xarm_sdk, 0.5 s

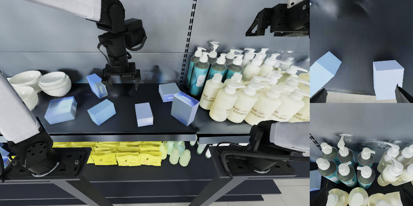R 278 -356 310, 83 0 -56, 1 -100 0, 92. L 241 109 123, 13 1 -99, 12 -99 1, 85. Camera -165 3 404, 75 -2 -66, -2 -100 1
right.set_servo_cartesian([278.0, -355.7, 309.7, 179.6, -56.2, 0.7])
right.set_gripper_position(850)
left.set_servo_cartesian([241.2, 109.0, 122.6, 179.4, -7.3, 7.1])
left.set_gripper_position(791)

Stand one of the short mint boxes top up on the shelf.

right.set_servo_cartesian([278.0, -355.7, 309.8, 179.5, -56.3, 0.7])
left.set_servo_cartesian([230.8, 57.1, 106.9, 179.0, -1.8, 11.2])
left.set_gripper_position(790)
